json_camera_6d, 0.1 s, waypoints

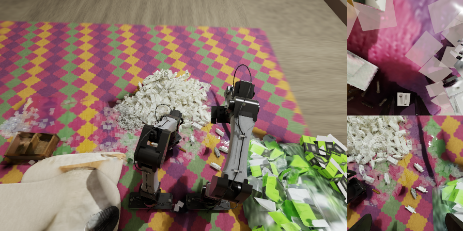R 215 9 826, -2 13 99, 100 5 1, 92. L -18 167 1064, -2 57 82, 80 -49 36, 27. Camera 986, 2 -57 -82
{"right": {"position": [0.215, 0.009, 0.826], "rotation": [0.046, -0.991, 0.128, 0.999, 0.048, 0.010], "gripper": 0.092}, "left": {"position": [-0.018, 0.167, 1.064], "rotation": [-0.605, -0.659, 0.446, 0.796, -0.487, 0.360], "gripper": 0.027}}

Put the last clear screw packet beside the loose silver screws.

{"right": {"position": [0.215, 0.008, 0.826], "rotation": [0.046, -0.991, 0.126, 0.999, 0.048, 0.010], "gripper": 0.092}, "left": {"position": [-0.018, 0.172, 1.065], "rotation": [-0.604, -0.658, 0.450, 0.796, -0.481, 0.366], "gripper": 0.022}}
